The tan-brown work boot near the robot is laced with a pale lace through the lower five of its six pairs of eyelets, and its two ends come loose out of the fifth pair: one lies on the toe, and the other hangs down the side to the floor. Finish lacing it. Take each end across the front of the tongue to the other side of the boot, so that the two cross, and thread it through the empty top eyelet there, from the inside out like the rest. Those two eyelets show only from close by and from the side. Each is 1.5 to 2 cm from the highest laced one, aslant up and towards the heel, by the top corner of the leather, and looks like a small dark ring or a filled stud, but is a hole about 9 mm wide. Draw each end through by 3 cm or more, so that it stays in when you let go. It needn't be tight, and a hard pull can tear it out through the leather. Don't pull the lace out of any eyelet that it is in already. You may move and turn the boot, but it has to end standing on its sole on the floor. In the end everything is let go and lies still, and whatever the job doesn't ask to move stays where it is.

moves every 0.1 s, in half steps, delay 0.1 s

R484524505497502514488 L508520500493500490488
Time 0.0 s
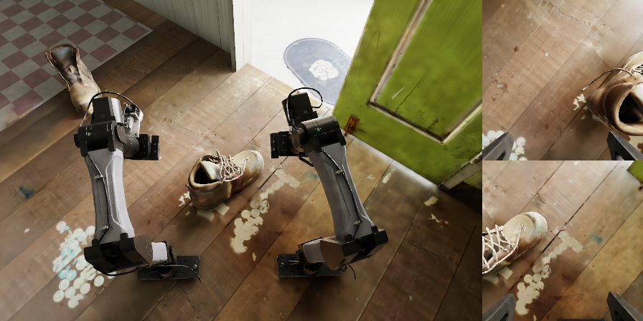C559 R530679365501589546600499501092 L419679364501590544600500498092

R465550512495502526488 L516538503487498479488
R463550512494502528493 L518542503485498477494
R457544516498504534487 L522548505484498471488
R453538523502508542487 L528548506482496467488
R459532520502508536493 L524540503486496469494
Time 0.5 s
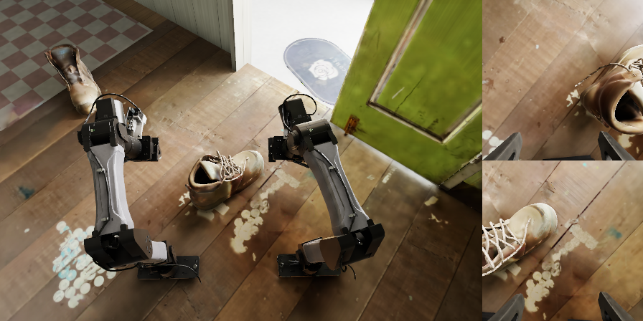C559 R524692366489592538599512500068 L422686365511593536599489498069

R455536520502508540488 L528544504484496467488
R449536523504508544488 L530546504484494463488
R457530520502506538493 L528538504486494467494
R453532523502506540487 L528542506484494465489
R446532529504506544487 L530542508484494463489
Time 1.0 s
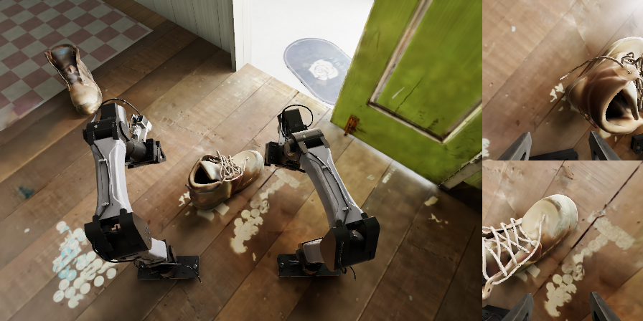C559 R516703367472590534595532495051 L425695365526593526596473502053

R455532524502506538493 L526536505486496467493
R453536525500508542487 L530540506484496465488
R448538531500508544488 L532542504482496463488
R456534528500506538494 L528536502484496467494
R456538530500504534493 L528538502484494467492
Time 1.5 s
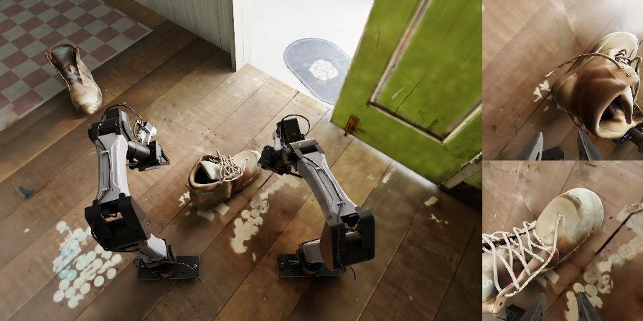C559 R508714369455584531586550490033 L429705366542590516590457508035

R458534532502504528493 L528534500486494469492
R464530528503504524500 L526528499488494471495
R469530524501502520494 L524526497485494473494
R471524522503502518494 L522522497487494475494
R473522521503502516500 L522522497487494477500
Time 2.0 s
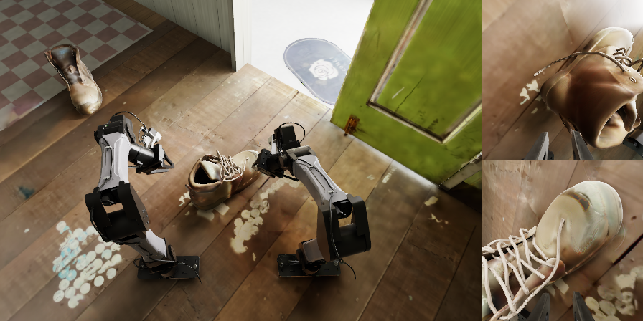C559 R503722373446578532579560487022 L432711366552585511584447511022

R475520515503500514500 L520520495489496479500
R475514513503500510500 L514510497491496481500
R475510511504498508500 L512502495493496486500
R475510509502498508500 L510498495495496488500
R480514507500498506500 L510498495495496490500
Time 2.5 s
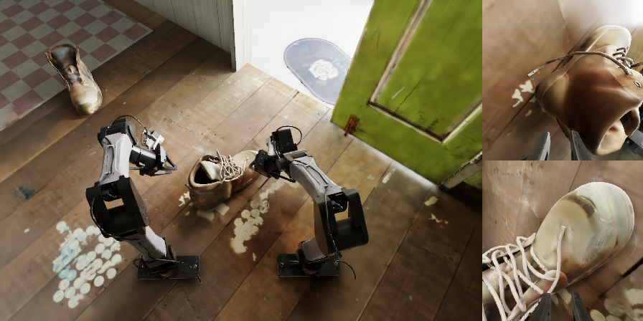C559 R501726375444576533577563486022 L434714367556583510582444513022

R480516505 L508498492495496490500
R482514503 L508498492493496490500
R486508501 L508498492494496492500
R490504501 L506498492494498494500
R492502500 L507498490494498496500
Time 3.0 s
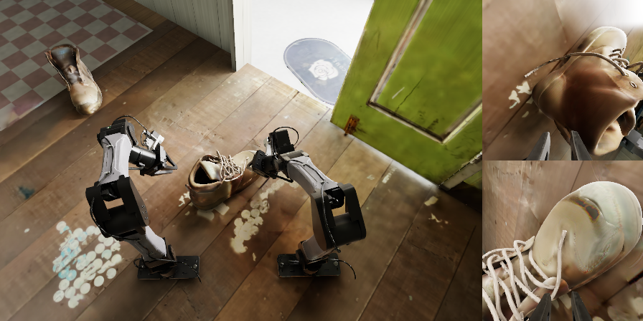C559 R499728376443575533576563486022 L434714367558581510580441514022

R492502500 L502498492494500498500
R492504498 L502500492494500498500
R492502498 L500500492
R494502498 L500498494
R496500498 L500498496
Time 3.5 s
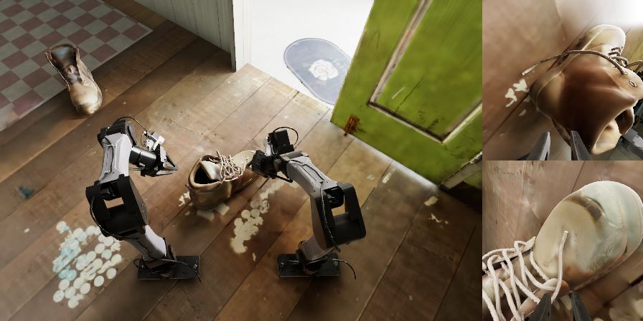C559 R498728376442575533576564486022 L435714366559580509579440516022

hold
hold
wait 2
R494506506
R489514509
R489512509
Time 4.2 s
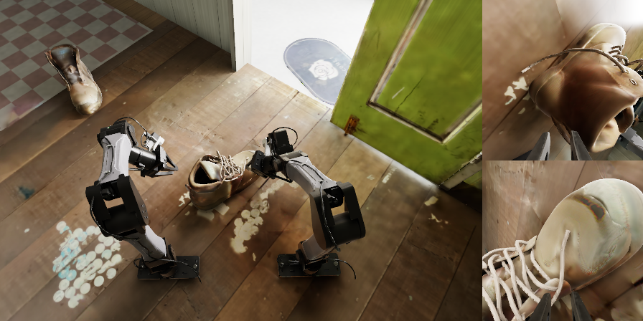C559 R497729376442575532575565487022 L435714366559580508578440516022

R491512512
R493508514
R493510516
R493510514
R493508514
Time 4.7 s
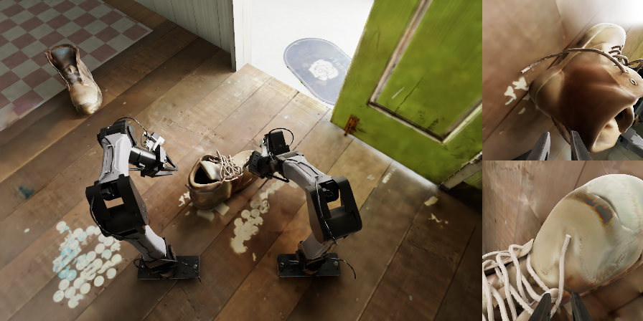C559 R495732377441575531575565486022 L435714366559580508578440516022

R493508514504502498495
R493508514504502498495
R499506512
R501504510
R506502508
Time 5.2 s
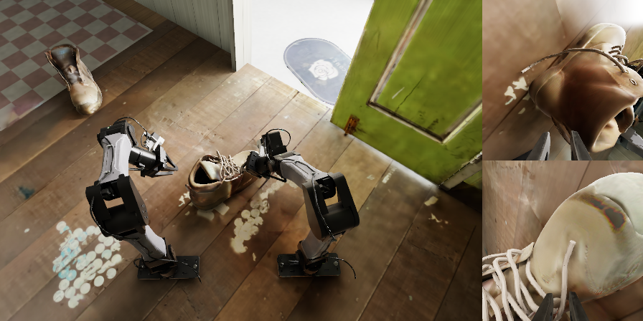C559 R493733378440574531574566487017 L435714366559580508578440516022

R506504506
R506504506
R506504506
R506504504
R506504504
R504502504
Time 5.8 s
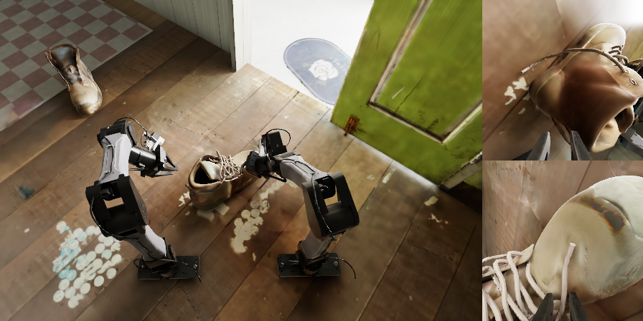C559 R493733379441574532575565487017 L435714366559580508578440516022

R504502502
hold
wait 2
R498502500
R496504502
R496504502500500500495
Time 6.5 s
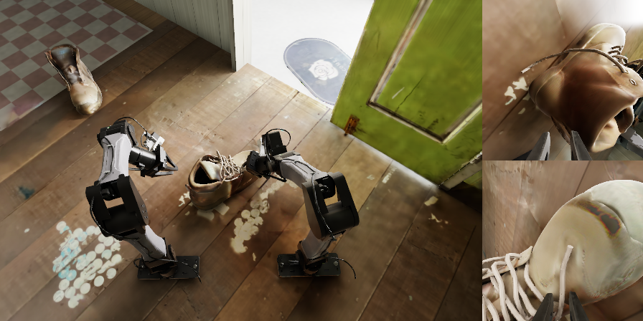C559 R494734379442574532575565487017 L435714366559580508578440516022

R498502500500500500495
R498500500500500500494
R496500500500500500495
R496500500500500500495
R498500498500500500495
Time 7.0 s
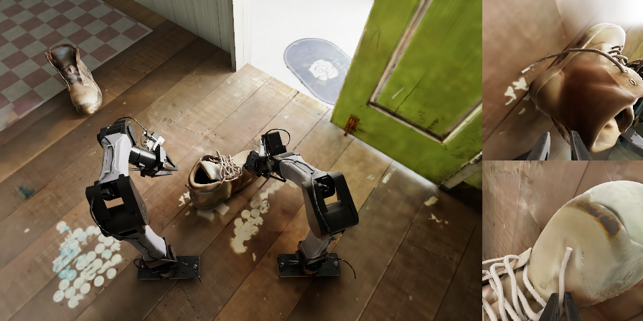C559 R493734379442574532575565487005 L435714366559580508578440516022

R500500500500500500495
hold
hold
hold
R500500500500500500507
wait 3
R508482498
R516462495
R516448495502490494500
R514434495507480488500
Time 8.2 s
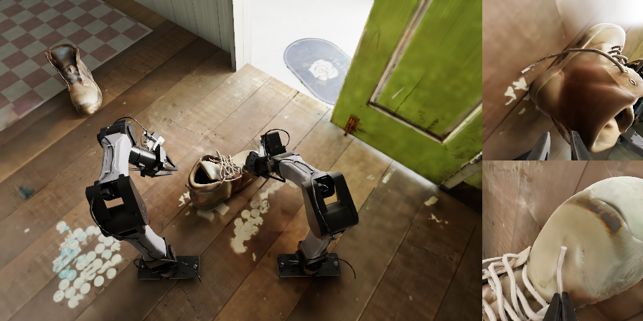C559 R494734378442576531576564486003 L435714366559580508578440516022

R504426498515468481500
R498426496517460477500
R495436488518454471500
R493442484516452469500
R487454475514450467500
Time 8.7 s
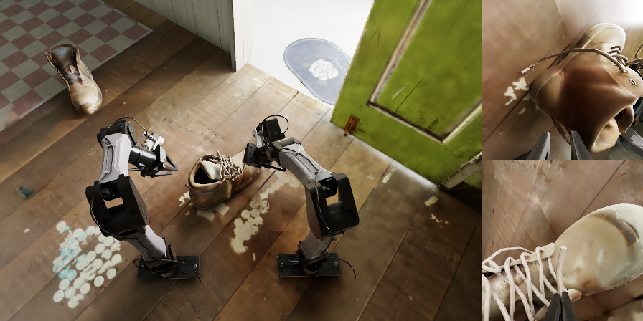C559 R493721381445579529583555509003 L435714366559580508578440516022

R487464473512450465500
R488470471510450462500
R487470473510450462500
R489466475512450463500
R489466473512450463500
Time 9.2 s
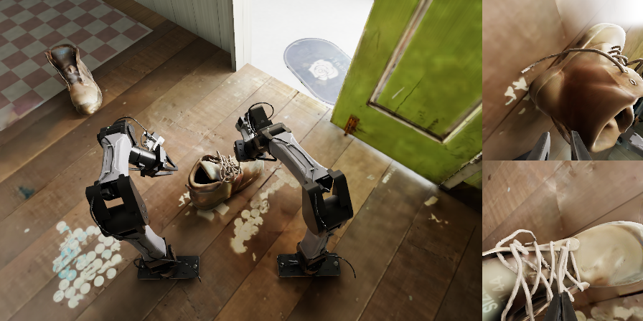C559 R487714379453585522585537538003 L435714366559580508578440516022

R491466473510452462500
R492468471510452462500
R494476468510452460500
R494482462510452460500
R496490460510454462500
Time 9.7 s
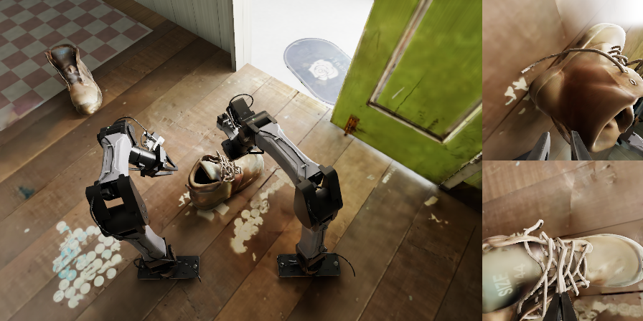C559 R482708377464591520575516564003 L435714366559580508578440516022

R498496462508460466500
R504496468508466470500
R509496478505476478500
R509492482505480480500
R505492482505480482500
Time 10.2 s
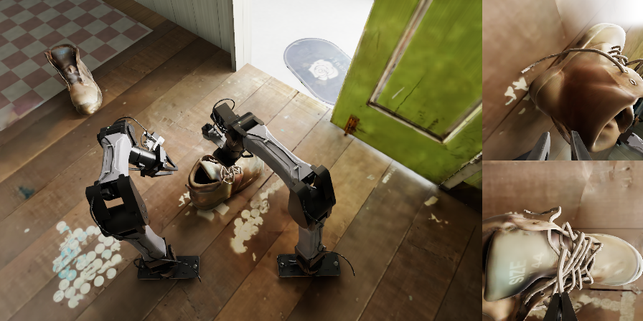C559 R479709372473594519563503577003 L435714366559580508578440516022

R501490480505478482500
R499492478503478482500
R501492480503478482500
R505492486503484484500
R509492488501490488500
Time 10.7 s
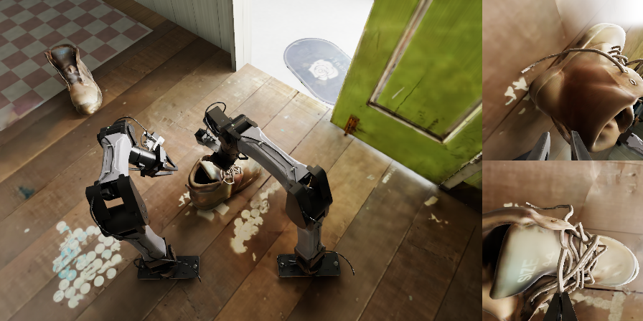C559 R477709370477595520554495584003 L435714366559580508578440516022

R512490493500494492500
R512490493498494494500
R512490493498494494500
R513490491498496494500
R510490493498496494500
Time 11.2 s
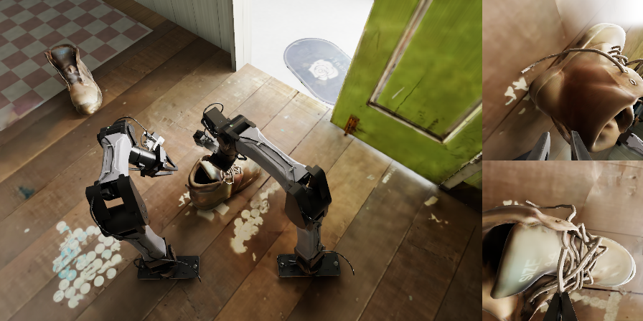C559 R477709370478596520552494585003 L435714366559580508578440516022

R508494494
R504496496
hold
hold
hold
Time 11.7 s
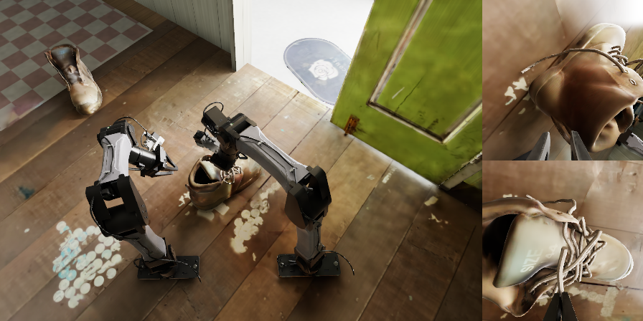C559 R479708369480596519551493586003 L435714366559580508578440516022

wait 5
R494504498498504498500
R492510496494506496500
R488514493492510494500
R493516490488512491500
R495516488489514489500
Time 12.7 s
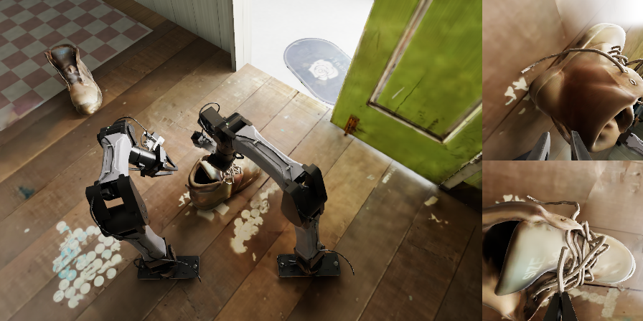C559 R476709369483597517551494585003 L435714366559580508578440516022

R497514488489516489500
R499514490490514491500
R498514494494512496500
R498510496496508496500
R498508500496508498500
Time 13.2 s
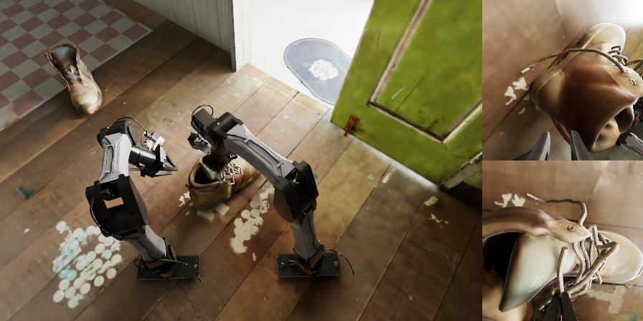C559 R474711368487598515555495583003 L435714366559580508578440516022

R496506502496506498500
R496506504498506498500
R498504500498506498500
R502502498498506498500
R502502496
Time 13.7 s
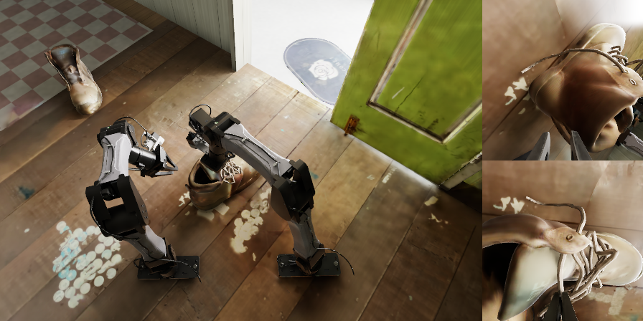C559 R473712369487598515555495583003 L435714366559580508578440516022

R504502496
R504504496496504498500
R504504496
R504504496
R504502496
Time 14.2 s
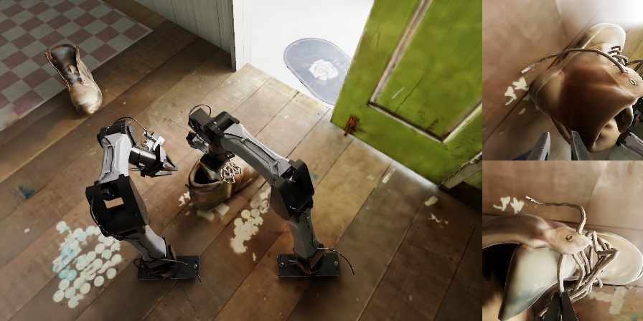C559 R473712369488598514556495583003 L435714366559580508578440516022

R502500496
R502502498
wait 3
R500500502
R498500504
R496500506
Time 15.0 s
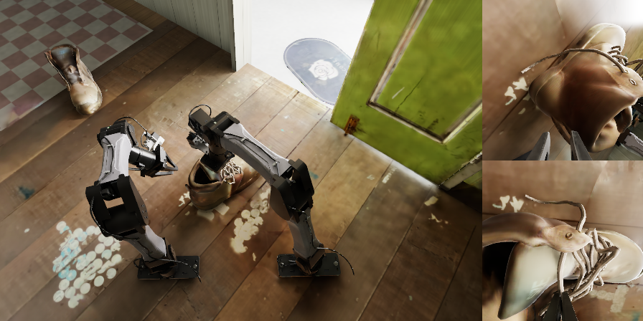C559 R473712369489598513557495582003 L435714366559580508578440516022

R494500508
R493498510
R491498510
R491496510
R491498510
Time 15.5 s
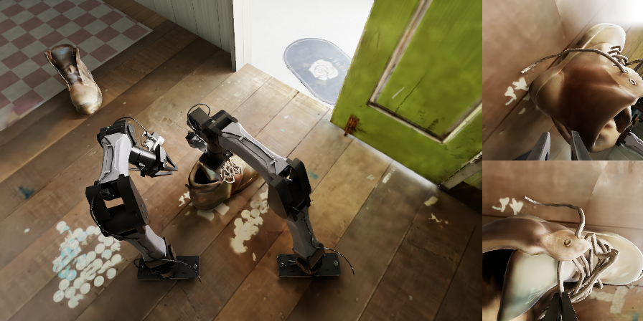C559 R472712370489599513557495582003 L435714366559580508578440516022

R492498508
R494498508
R496498506
R496498504
R498498502
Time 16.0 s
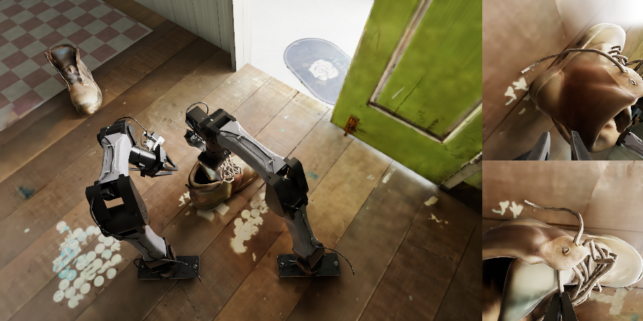C559 R471712371489599513557495582003 L435714366559580508578440516022

R498498502
R498498502
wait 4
R494500506502500504500
R491500510504500506500
R487500513506500508500
R485500515507500510500
R481502519509500513500
R479502519509500515500
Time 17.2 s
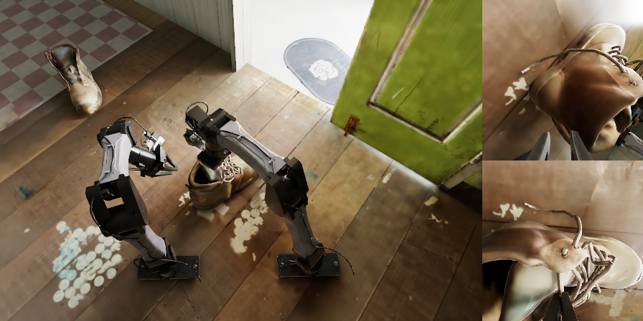C559 R470712372487598515557495582003 L435714366559580508578440516022

R481502517509498515500
R481498515511498517500
R481494513513498521500
R481488511515498523500
R479476511517498527500
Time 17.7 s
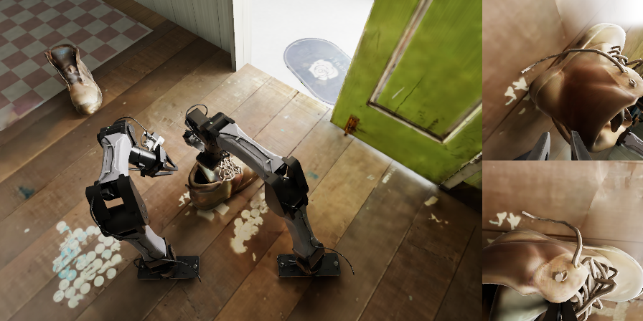C559 R468717374485597517557494582003 L435714366559580508578440516022

R477468513518498529500
R475468515518498531500
R475468517520498531500
R473468519520496533500
R471468520520496533500
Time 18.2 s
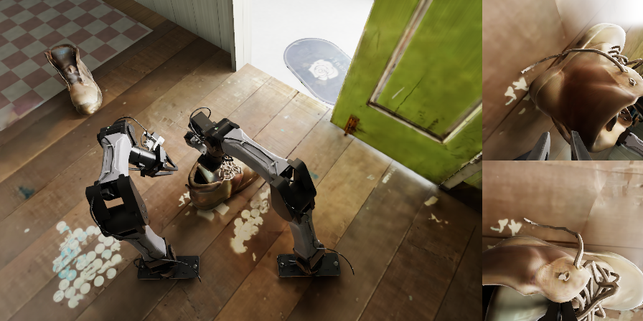C559 R468717374478595523558494582003 L435714366559580508578440516022

R473466519518496529500
R475466519517496525500
R475464517515496523500
R477464517513496521500
R477464515513496521500
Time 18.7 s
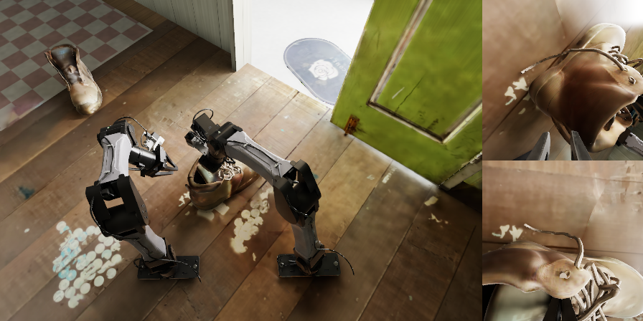C559 R467717375474593525558494581003 L435714366559580508578440516022

R477464515513496521500
R479466515513496519500
R481470515511498517500
R485480513509500511500
R487490513508500506500
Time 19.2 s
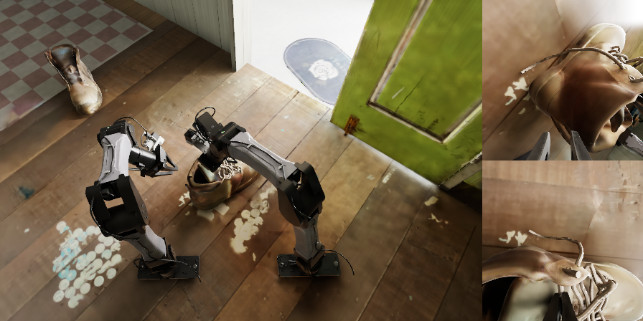C559 R465714375467590528557496582003 L435714366559580508578440516022

R492494508504500504500
R502504498
R504504496
R504504496
R504504496
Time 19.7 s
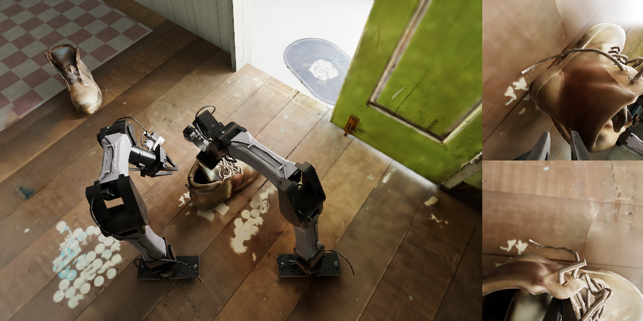C559 R463712377464588530557495582003 L435714366559580508578440516022

R504504496
R504504496
R504504496
R504504496
R504504496
R504504496
R504504496
R504504496
R504504496
R502504498
R502502498
hold
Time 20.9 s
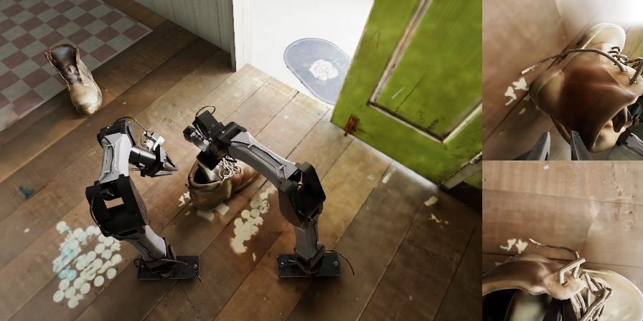C559 R464713377465589530557495582003 L435714366559580508578440516022

hold
hold
hold
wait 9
R500500502502500500514
R500500502502500500509
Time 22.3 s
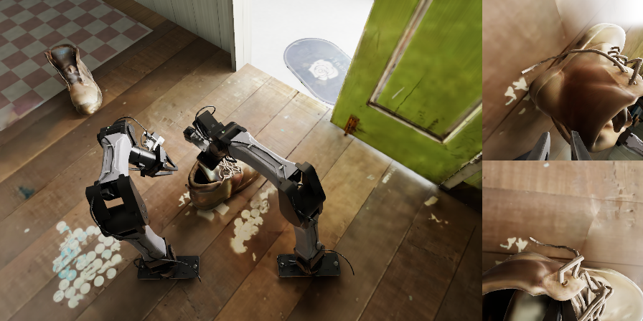C559 R464713376465589529557495582007 L435714366559580508578440516022

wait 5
R504490496
R508482492
R517470489
R523460485
R537452480
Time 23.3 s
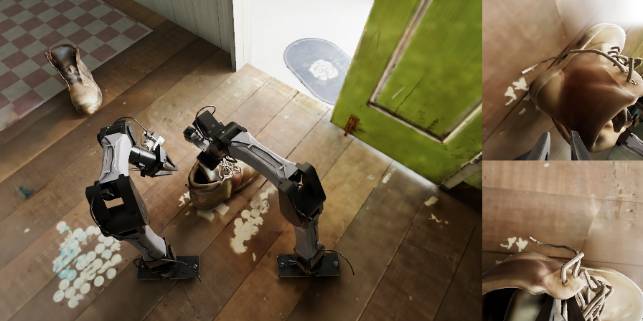C559 R465712376465589529557495582012 L435714366559580508578440516022

R551448481
R571456482494496504500
R585468481486494507500
R594488473477490511500
R594506465473484515500
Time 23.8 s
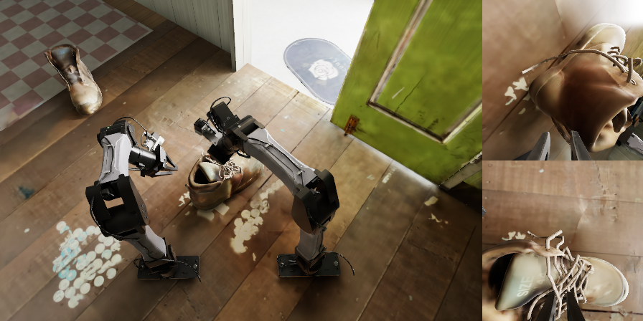C559 R477702377461587530559498581012 L435714366559580508578440516022

R566512462475484511500
R555524455473480517500 L511488527506508496500
R551534451471478520500 L521476551512516495500
R541534448473480519500 L521476551512514493500
R547532452473480523500 L537482548511520489500
